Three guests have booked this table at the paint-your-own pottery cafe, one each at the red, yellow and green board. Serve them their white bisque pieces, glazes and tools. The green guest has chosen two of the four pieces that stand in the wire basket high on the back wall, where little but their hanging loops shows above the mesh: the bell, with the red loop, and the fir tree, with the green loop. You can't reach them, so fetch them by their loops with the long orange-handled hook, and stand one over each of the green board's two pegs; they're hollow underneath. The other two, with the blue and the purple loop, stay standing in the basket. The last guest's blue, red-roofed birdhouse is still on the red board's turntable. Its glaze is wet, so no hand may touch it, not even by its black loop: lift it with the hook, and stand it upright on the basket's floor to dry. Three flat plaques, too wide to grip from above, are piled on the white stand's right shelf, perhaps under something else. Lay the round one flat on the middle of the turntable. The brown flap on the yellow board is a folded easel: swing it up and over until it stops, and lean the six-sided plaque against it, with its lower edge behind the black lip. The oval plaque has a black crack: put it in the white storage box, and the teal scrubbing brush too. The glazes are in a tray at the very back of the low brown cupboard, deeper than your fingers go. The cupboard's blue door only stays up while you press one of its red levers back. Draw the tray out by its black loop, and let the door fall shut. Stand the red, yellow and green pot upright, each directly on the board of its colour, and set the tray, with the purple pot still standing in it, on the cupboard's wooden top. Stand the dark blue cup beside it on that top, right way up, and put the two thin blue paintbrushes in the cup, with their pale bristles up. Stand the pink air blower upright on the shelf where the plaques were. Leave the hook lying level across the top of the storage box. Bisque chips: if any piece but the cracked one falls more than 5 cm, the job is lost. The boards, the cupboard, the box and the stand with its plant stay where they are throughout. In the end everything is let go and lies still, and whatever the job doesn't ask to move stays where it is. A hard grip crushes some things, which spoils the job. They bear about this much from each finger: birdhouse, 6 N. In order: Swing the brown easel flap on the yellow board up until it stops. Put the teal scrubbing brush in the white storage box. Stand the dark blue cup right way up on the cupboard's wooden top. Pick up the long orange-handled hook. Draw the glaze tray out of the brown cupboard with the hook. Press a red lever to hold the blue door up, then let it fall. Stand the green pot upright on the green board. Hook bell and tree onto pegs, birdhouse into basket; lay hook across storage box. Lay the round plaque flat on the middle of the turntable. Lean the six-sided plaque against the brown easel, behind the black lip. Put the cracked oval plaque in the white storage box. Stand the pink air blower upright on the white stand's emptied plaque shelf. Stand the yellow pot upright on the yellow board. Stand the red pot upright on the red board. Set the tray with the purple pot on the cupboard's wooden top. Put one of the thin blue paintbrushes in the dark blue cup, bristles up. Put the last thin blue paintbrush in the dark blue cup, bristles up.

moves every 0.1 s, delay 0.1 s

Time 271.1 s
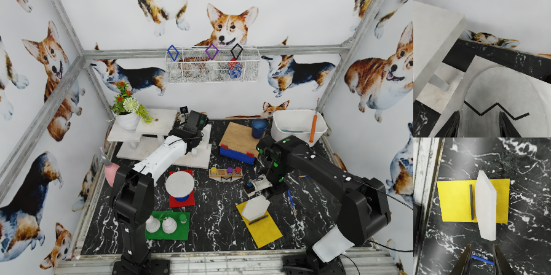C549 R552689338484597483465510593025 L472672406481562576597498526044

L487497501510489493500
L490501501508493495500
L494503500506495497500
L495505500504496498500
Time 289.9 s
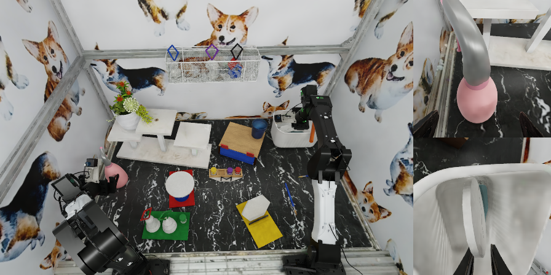C549 R602688429499590543504457590020 L391690364510550586599499490091

R498516494494499501500
R499513497496499501500
R499508499
hold
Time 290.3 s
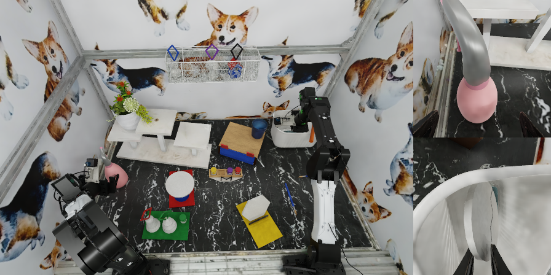C549 R601693427499593537505463593020 L391690364510550586599499490091

R499496502
R499495502
R500495502
R500495502
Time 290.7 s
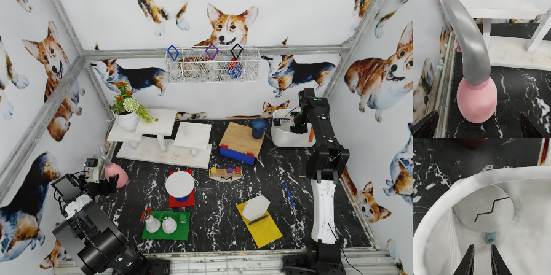C549 R601694426498593536505464593020 L391690364510550586599499490091

R501495502
R501496502
R501497501
hold
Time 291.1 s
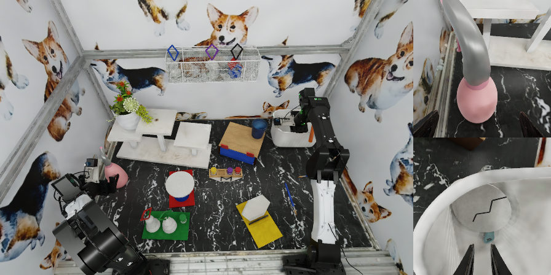C549 R601693427498593537504463593020 L391690364510550586599499490091

hold
hold
R503492497502500500500 L498497504503500501500
R505484495504500500500 L497495508507500502500
R508471485504500500500 L498498509508501502500
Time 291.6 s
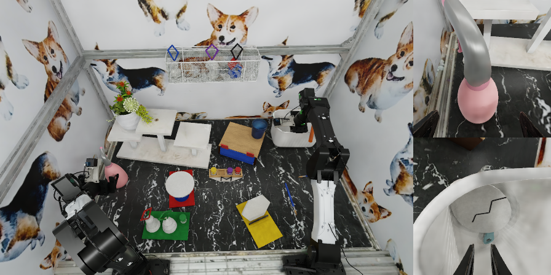C549 R601694427498593537504463593020 L391689364509549587600500490091

R509454480507500500500 L500502508508501500500
R510455480506500500500 L502504508506502499500
R511456478506501500500 L503506508506502498500
R511461477504501500500 L504505509506503498500
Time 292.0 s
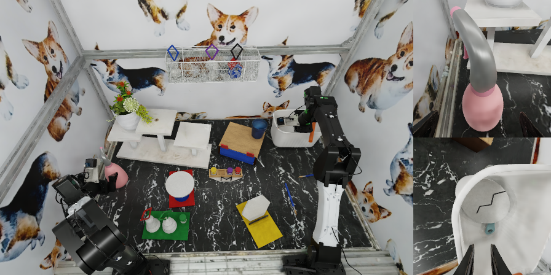C549 R602684421497591540503460591020 L389689366506544590600503492091

R508475479 L505505507505503498500
R506478485501501500500 L504507509504502498500
R504483487501501500500 L503509510504500498500
R502489489 L504512517503501498500
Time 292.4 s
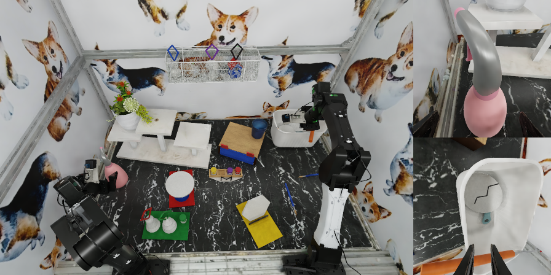C549 R604676418498590544504456590020 L388690367506539592600504493091

R503490491 L506512523502502498500
R503491493 L506510523
R503493493 L505507522501502499500
R503493493 L501504517
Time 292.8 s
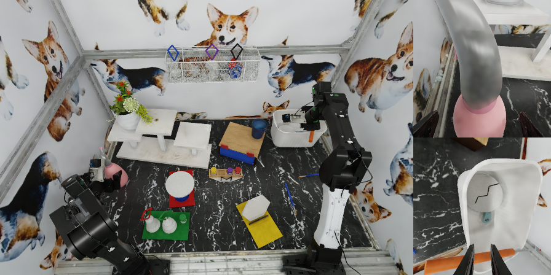C549 R604675417498590544504456590020 L391695371508539592600501491091

R503493493 L500505513500501500500
R503493494 L499503509
R502495496 L500501508
R500499497 L500500508
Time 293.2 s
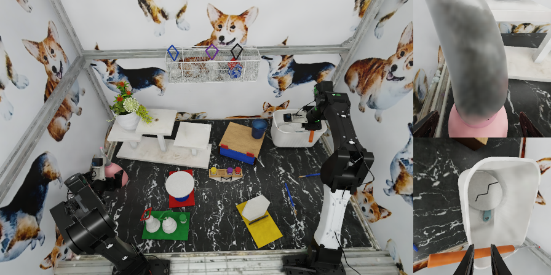C549 R605673416498590544504456590020 L391696373508539592600500491091

R499502499 L500500508
R499503500 L500501507500501500460
R500501501 L501501507500501500460
L501501506500501499460
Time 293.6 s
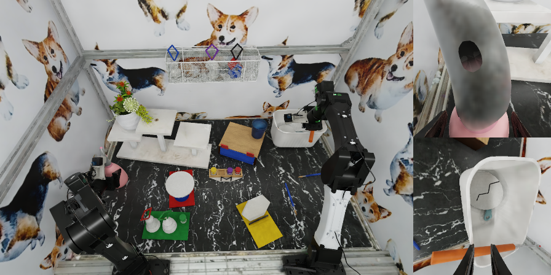C549 R605673415498590544504456590020 L391696375509539592600500490064

L501501503500500499460
L500501502500500499460
L501501500500500500460
hold
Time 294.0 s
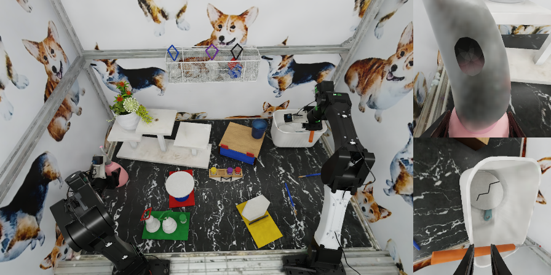C549 R605673415498590544504456590020 L391696375509538592600500490064

L501501500
L501497499499500499490
L502493498
L503491497498500498490
L503490497
L502488498
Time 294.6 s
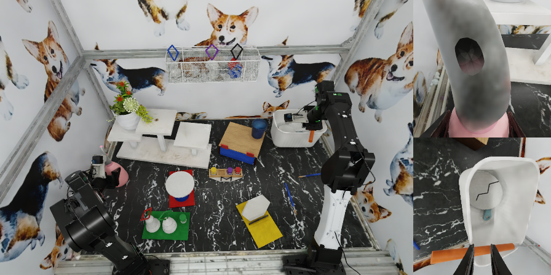C549 R605673415498590544504456590020 L391696375509540591600499490064

R500502500 L500485499501500501490
R500502500 L499483501
R500502500 L499481501503500503490
R500502500 L498481501503500503490
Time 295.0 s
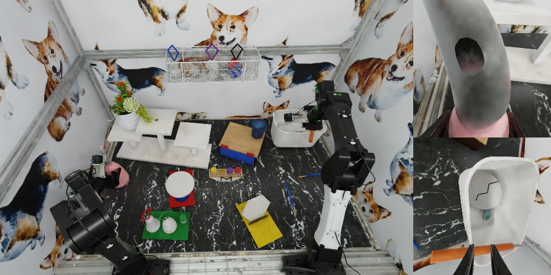C549 R605673415498590544504456590020 L391695375510541591600497491064

R500502500 L499483501503500503490
R500502500 L499485501503501503490
R500502500 L499486501503501503490
R500502500 L499486501503501503490
